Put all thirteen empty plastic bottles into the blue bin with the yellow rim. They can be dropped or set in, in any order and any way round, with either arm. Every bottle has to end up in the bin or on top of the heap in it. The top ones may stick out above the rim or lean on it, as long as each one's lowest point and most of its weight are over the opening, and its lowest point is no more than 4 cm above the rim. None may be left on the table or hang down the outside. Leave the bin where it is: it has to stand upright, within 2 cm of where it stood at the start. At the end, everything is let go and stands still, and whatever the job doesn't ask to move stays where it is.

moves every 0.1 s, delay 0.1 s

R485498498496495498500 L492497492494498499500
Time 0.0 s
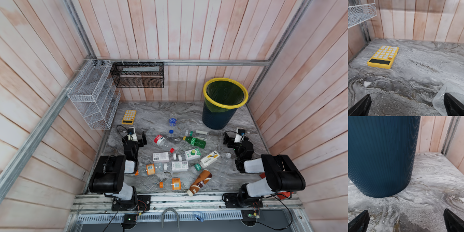C551 R598695374505524597600499495091 L437694374490522597599497511091

R469496496492489496500 L485494483487495497500
R450493490489482492500 L477488472480493496500
R438492486488476489500 L471490466473490494500
R430499479485473486500 L468503459464489492500
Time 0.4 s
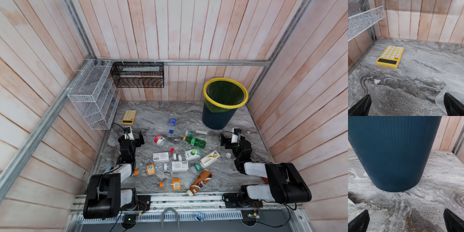C551 R588693372495530595600495507091 L432686370485527595599496516091

R428507473482471484500 L470518451457489490500
R425510468482469483500 L472524444453489488500
R426509466482468482500 L474522440454489487500
R425508464483467482500 L477515440457490486500
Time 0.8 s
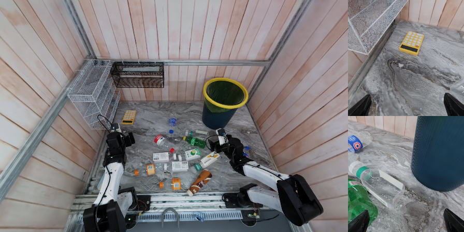C551 R563693364470545584590485540091 L419680360475555580595497532091

R425506464485467482500 L479510441459490486500
R425508463485467482500 L485510446463492486500
R425510461485467482500 L490508451467493487500
R425508460486467482500 L499509463476497490500
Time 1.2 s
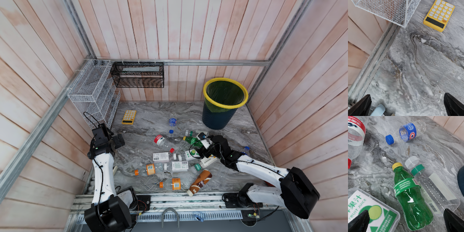C551 R537694354452562562566480572091 L409679347473580554589499546091

R425506460486467482500 L505509474484500493500
R426506459487467482500 L507509483490501496500
R427506458487468482500 L505505489494501497500
R431507456487468482500 L503503493496501498500
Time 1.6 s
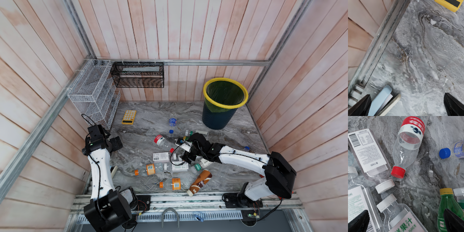C551 R510695344446577535534482592091 L409680340477588541588501548091

R434507455487468481500 L502502494497501499500
R440507455487469481500 L501501496
R445508455487469481500
R457509457488472482500
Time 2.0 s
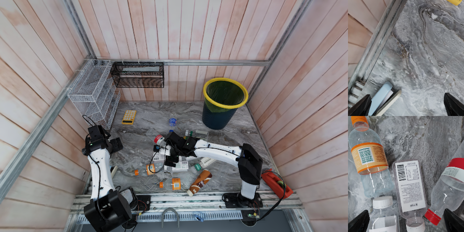C551 R483695334451586511501488599091 L409681339478590538588501547091

R468509459488475483500
R490509468491483486500
R505506477493489489500
R515505483494494491500
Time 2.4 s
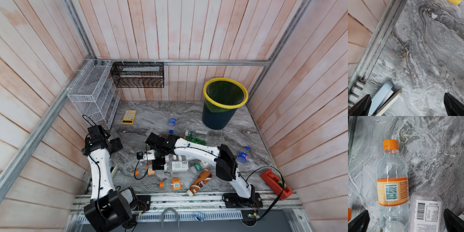C551 R468697326459591495479496598091 L409681339478590538588501547091

R510502489496496494500
R505500491496497497500
R504501492497498497500
R503502493497498498500
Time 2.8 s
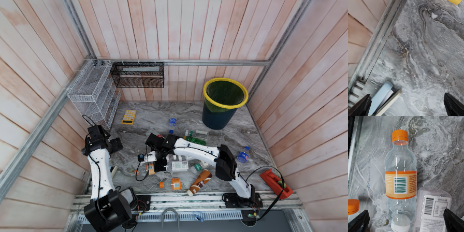C551 R471697324464593492476500597091 L409681339478590538588501547091

R502502495
R500502497
R499501498
hold
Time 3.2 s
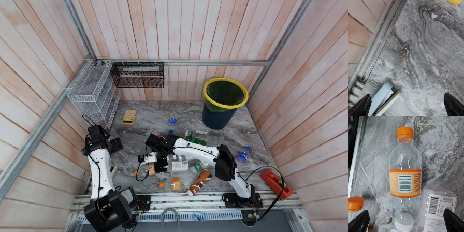C551 R472698323465593489475502597091 L409681339478590538588501547091

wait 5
R492514498
R485529494501501500500
R477549492
R473564492
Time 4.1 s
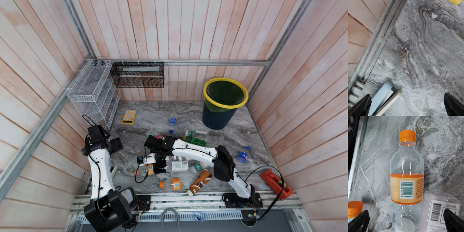C551 R469701321465593488473502596091 L409681339478590538588501547091

R480557497500503499500
R486542503501504500500
R492520507502505501500
R495507508502504502500
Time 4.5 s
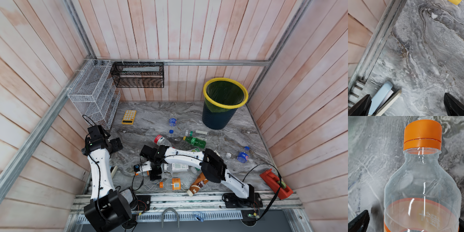C551 R463718317467593487472504596091 L409681339478590538588501547091

R497505507502504501460
R499506506502504500460
R501506505501503500460
R502505505501503499460
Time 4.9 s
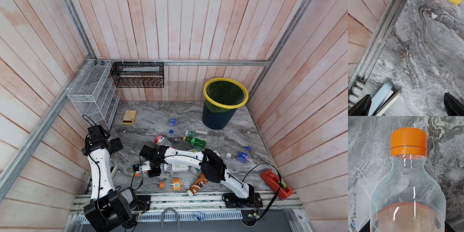C551 R462718318465593488473503596057 L409681339478590538588501547091

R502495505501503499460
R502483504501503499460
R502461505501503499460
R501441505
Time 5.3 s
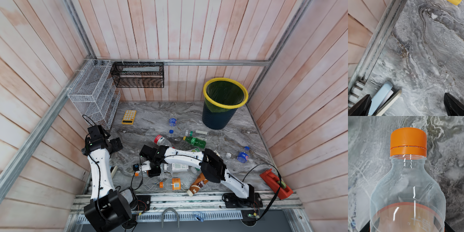C551 R462716318466593488474503596056 L409681339478590539588501547091

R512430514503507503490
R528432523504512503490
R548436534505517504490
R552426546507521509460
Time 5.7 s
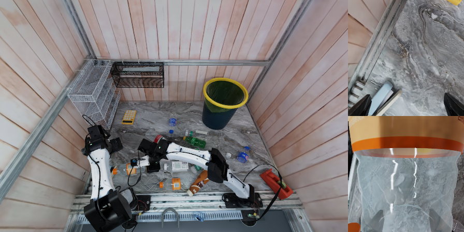C551 R463700320463592491477500597037 L409681339478590539588501547091

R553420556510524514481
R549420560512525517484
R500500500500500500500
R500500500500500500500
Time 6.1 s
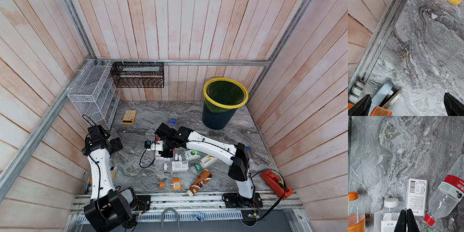C551 R480680335454589506498492600000 L409681339478590539588501547091

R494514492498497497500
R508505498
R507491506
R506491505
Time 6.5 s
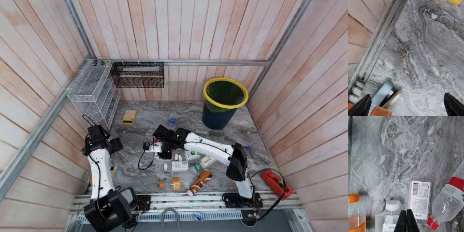C551 R477684332456590503495495600000 L409681339478590539588501547091

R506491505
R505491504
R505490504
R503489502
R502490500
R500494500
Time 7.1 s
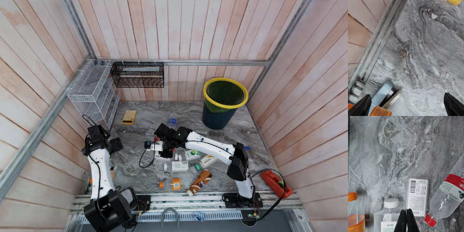C551 R479683333456590504496494600000 L409681339478590539588501547091

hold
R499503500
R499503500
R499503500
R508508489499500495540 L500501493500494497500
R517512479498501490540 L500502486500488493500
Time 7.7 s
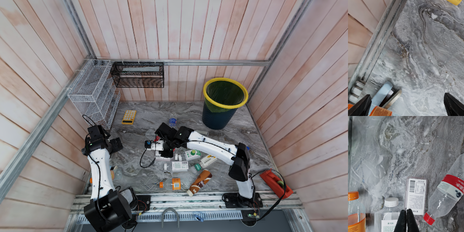C551 R479681333455589504496493600007 L409681339478590539588501547091

R529517466497501484540 L501503476501480489500
R537516456497502481540 L505505469500475486500
R544515448497502479540 L510507463500471484500
R548516448498503477525 L513511459498469482500
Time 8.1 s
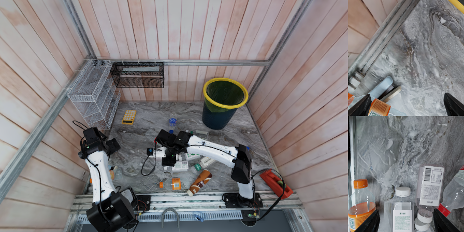C551 R486687324467594500494498600073 L407680334478590538578493563091

R550518451499503476509 L515514457497467481500
R550520453500504476500 L516514457497467480500
R547519459500503477500 L517514458496466480500
R543515465501503478500 L518514458496466479500
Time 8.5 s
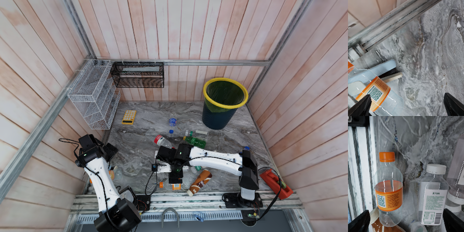C551 R498693307487599497492502600090 L408681323480592532552482584091

R530508479502503484500 L517514460496466479500
R522503490502504489500 L517514460495466479500
R516501498502504493500 L515513463495467479500
R514500500502503494500 L514513466495467480500
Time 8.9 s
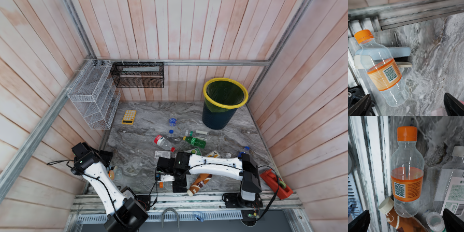C551 R504695300498600497493503600090 L409683313484595526516477596091

R512500500502502494500 L511512471496471481500
R511499500502502495500 L510511476496474482500
R509499499501501496500 L511510483497484486500
R506499499 L513507490497492490500
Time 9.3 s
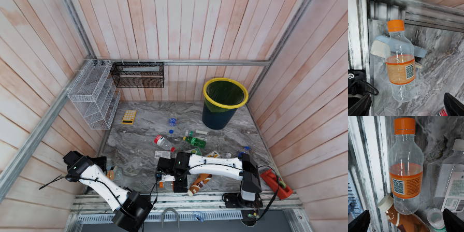C551 R506696300501600498495502600090 L408684305488597521484477596091

R503499498 L513505494498497492500
L513505495497498493500
L513504495497499494500
L513504494497499494500
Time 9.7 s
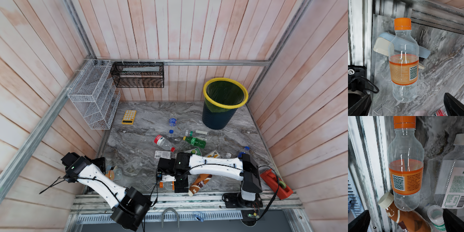C551 R508695300503600498495502600090 L408685304491598520479478595091

L511504495498499495500
L508503496498500496500
L505503498
L503502499
